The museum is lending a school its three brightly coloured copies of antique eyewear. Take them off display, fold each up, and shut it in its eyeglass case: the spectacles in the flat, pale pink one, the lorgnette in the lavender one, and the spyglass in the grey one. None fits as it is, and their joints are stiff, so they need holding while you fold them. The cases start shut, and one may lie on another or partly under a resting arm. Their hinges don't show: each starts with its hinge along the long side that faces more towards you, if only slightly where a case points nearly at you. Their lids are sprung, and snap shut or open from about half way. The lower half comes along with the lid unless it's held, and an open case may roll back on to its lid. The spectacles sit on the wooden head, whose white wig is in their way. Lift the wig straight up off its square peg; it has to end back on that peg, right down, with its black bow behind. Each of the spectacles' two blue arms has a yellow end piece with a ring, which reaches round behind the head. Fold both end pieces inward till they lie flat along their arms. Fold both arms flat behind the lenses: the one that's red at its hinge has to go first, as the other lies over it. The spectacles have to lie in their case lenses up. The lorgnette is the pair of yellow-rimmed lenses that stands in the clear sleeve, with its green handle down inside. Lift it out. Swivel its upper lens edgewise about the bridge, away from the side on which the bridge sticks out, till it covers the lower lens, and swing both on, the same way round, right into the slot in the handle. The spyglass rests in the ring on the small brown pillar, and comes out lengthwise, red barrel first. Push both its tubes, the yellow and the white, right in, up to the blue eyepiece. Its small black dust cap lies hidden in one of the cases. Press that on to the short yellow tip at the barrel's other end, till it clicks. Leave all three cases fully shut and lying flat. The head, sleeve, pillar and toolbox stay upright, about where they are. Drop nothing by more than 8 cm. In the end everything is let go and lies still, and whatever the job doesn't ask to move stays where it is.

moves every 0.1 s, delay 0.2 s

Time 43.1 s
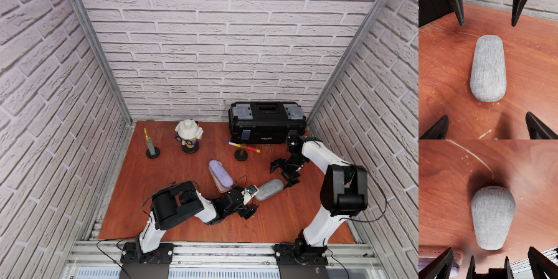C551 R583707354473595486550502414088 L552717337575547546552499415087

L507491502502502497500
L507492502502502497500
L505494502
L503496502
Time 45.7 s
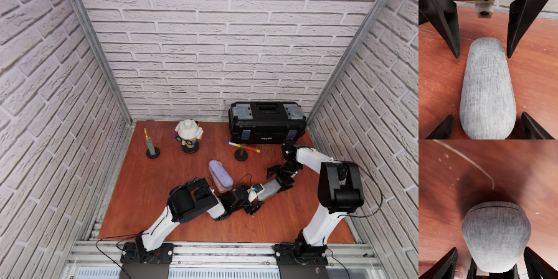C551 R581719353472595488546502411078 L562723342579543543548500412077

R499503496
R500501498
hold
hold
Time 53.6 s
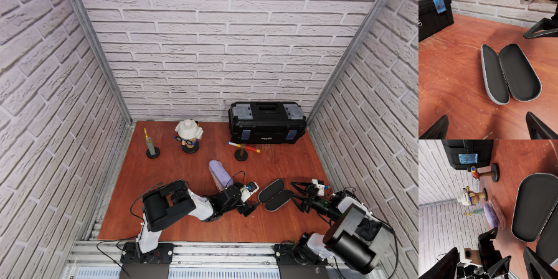C551 R590694338430528566514596474077 L552709337579543543548500412088

hold
L486507503487485506500
L472515506474470513500
L469507506468463514500
L473497507469461513500
L472494505470462512500
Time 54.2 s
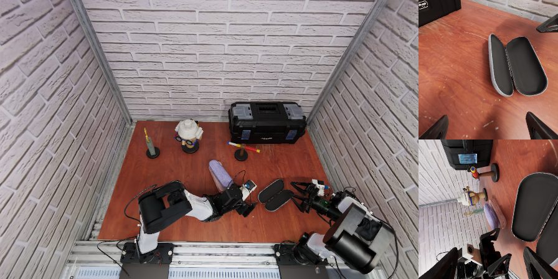C551 R590695338430528566514596474077 L547710337568556547563489423088

L469497503470462514500
L466499501469463515500
L465497500469463515500
L463500501469464516500
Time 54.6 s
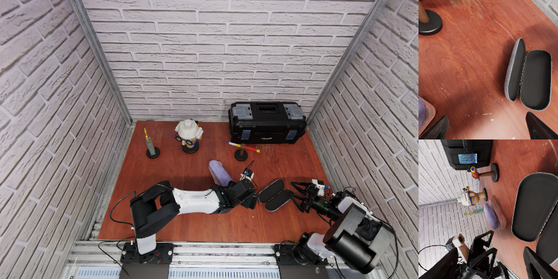C551 R590695338430528566514596474077 L545703340551571550583476449088

L461506501468464517500
L457513504467464519500
L455514503465465519500
L454512507465466518500
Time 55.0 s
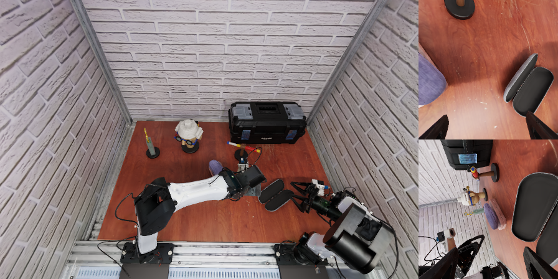C551 R590695338430528566514596474077 L542695343532585542595471486088

L453511510466467517500
L449515518467470516500
L447518523468473515500
L447523529473477513500
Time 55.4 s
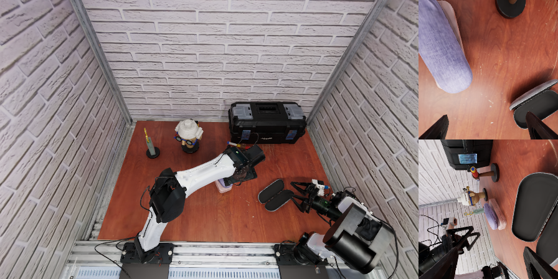C551 R590695338430528566514596474077 L534693352515596525594479525088

L449526532477481511500
L459525524483488509500
L471522517488492507500
L482517503490497506500
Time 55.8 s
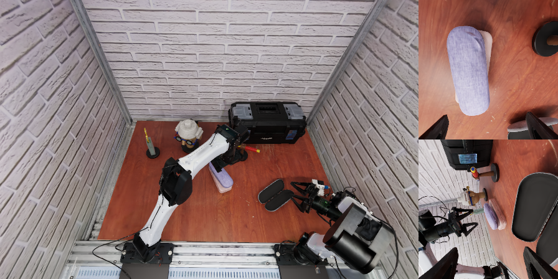C551 R590695338430528566514596474077 L520696368506599509585490552088

L491513494492500505500
L494512490492501505500
L493512490493501505500
L493512491493501505500
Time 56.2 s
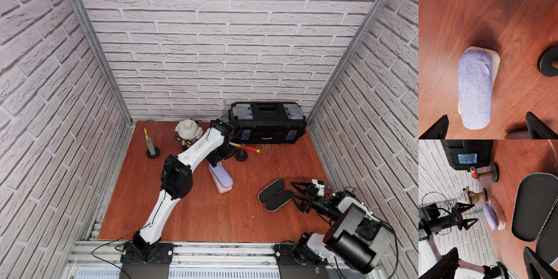C551 R590695338430528566514596474077 L516698373505600505582493557088

L493513491493501505500
L494511492494501505500
L496508494496501504500
L497502496
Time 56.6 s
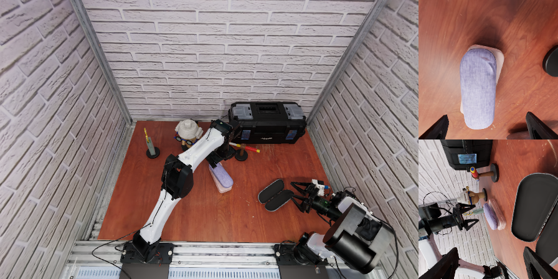C551 R590695338430528566514596474077 L515699372503600502582496557088

L498499499
L499498500
L500498501
L500498501
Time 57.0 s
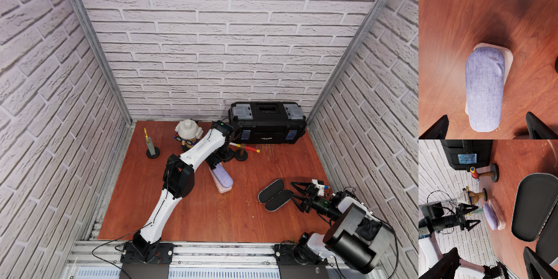C551 R590695338430528566514596474077 L514701371500600498582501557088

L500498501
L500498501
L500498501
L500498501
L500498501
L500498501
L500498501
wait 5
L500508500500502499500
L499518500500503499500
L498525499500504500500
L499525501501504499500
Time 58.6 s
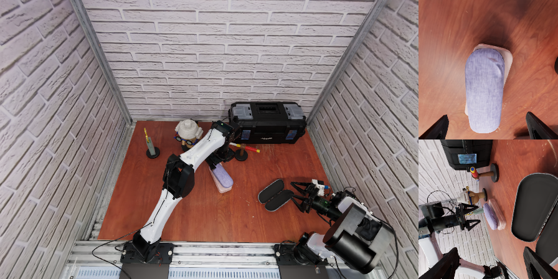C551 R590695338430528566514596474077 L514703371500600498583501556088

L502519505503502497486
L502514506504501497486
L503507506504501497492
L502504505503501497500
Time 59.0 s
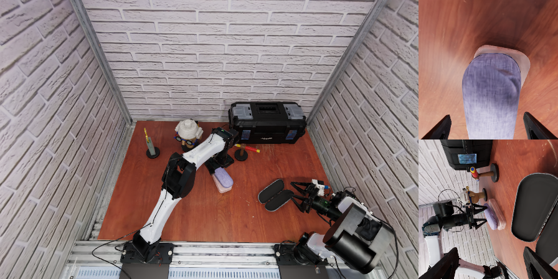C551 R590695338430528566514596474077 L513713369498600496585504553075

L501500504502500498500
L499499501
L499497500
L499498500
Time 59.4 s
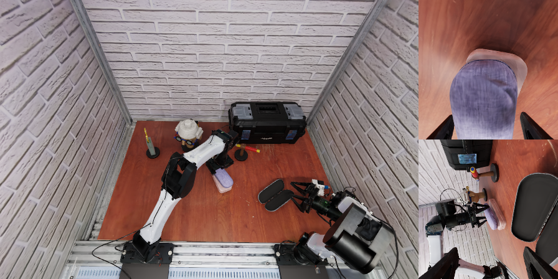C551 R590695338430528566514596474077 L514714370500600498585501553075

L498498500
L498498500
L498498499
L499497499
hold
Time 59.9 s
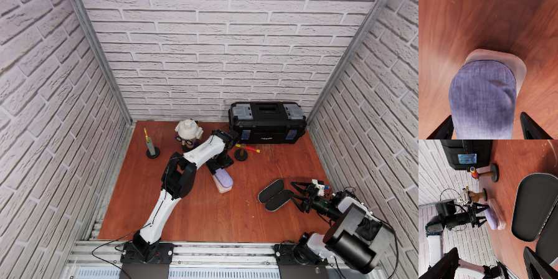C551 R590695338430528566514596474077 L514714370500600498585501553075

hold
hold
hold
L500500500500500500471
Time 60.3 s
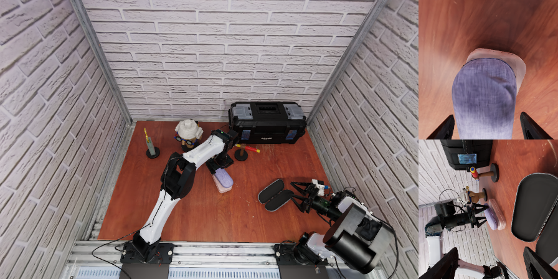C551 R590695338430528566514596474077 L514714370500600499585500553075

L500500500500500500471
L500500500500500500485
L500501500500500500488
L500501500500500500488
